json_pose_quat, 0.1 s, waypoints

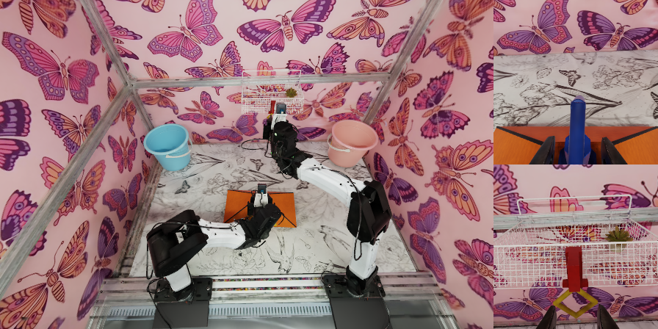R 519 -47 369, 100 -2 0, -2 -100 -2, 30. L 309 13 155, 96 -7 -26, -8 -100 0, 36. Camera -118 65 872, 63 0 -78, -2 -100 -2
{"right": {"position": [0.519, -0.047, 0.369], "rotation": [0.001, 0.706, -0.017, 0.708], "gripper": 0.030}, "left": {"position": [0.309, 0.013, 0.155], "rotation": [0.024, 0.792, -0.030, 0.609], "gripper": 0.036}}

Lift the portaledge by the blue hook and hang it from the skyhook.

{"right": {"position": [0.519, -0.048, 0.368], "rotation": [-0.002, 0.710, -0.010, 0.704]}, "left": {"position": [0.308, 0.012, 0.155], "rotation": [0.021, 0.792, -0.029, 0.609], "gripper": 0.001}}
